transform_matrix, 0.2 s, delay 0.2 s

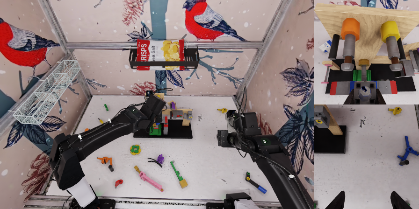R 250 -287 215, 61 1 -79, 0 -100 -1, 61. L 378 39 227, 76 -8 -64, -2 -99 11, 26. Camera -120 -6 802, 70 4 -72, 3 -100 -2
right matrix: 0.793 0.000 0.609 0.250 -0.004 -1.000 0.007 -0.287 0.609 -0.008 -0.793 0.215; gripper: 0.061
left matrix: 0.645 -0.017 0.764 0.378 0.071 -0.994 -0.083 0.039 0.761 0.108 -0.640 0.227; gripper: 0.026

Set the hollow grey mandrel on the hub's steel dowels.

right gripper: 0.060
left matrix: 0.640 0.000 0.768 0.382 0.075 -0.995 -0.063 0.042 0.765 0.098 -0.637 0.225; gripper: 0.014
